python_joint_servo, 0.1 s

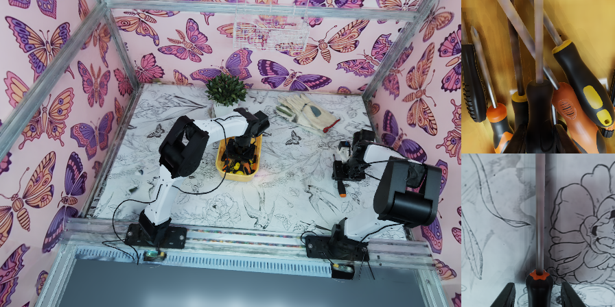R joints -13 87 46 -40 -2 -13, 265 -360 21, 17 -1 -99, 1 -100 1, 39. L joints -42 123 97 -65 -3 -32, 305 40 37, 2 7 -100, -19 -98 -8, 23. Camera -198 48 854, 55 2 -84, 6 -100 1
right.servo_j([-0.232, 1.519, 0.800, -0.690, -0.037, -0.227])
right.gripper.move(0.039)
left.servo_j([-0.739, 2.151, 1.694, -1.132, -0.059, -0.562])
left.gripper.move(0.023)

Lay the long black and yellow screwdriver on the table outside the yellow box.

right.servo_j([-0.220, 1.465, 0.891, -0.835, -0.029, -0.226])
right.gripper.move(0.011)
left.servo_j([-0.738, 2.116, 1.796, -1.261, -0.053, -0.558])
left.gripper.move(0.000)
